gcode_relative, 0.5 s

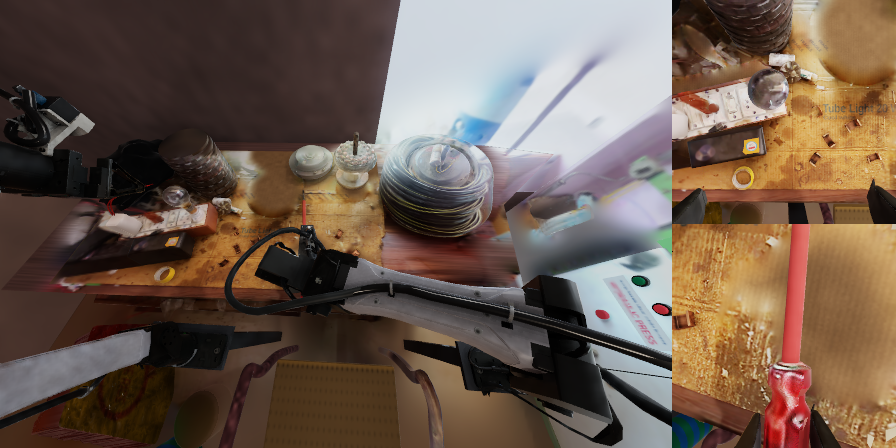R 190 109 67, 35 31 -89, 21 -95 -24, 27. L 271 447 298, 46 1 -89, 2 -100 0, 92. Camera 62 6 559, 49 5 -87, 6 -100 -3

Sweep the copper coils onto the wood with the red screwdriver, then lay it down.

T1 G91 G1 X-20.0 Y-25.7 Z-1.5 A-4.9 B-0.9 C19.9 S0.0
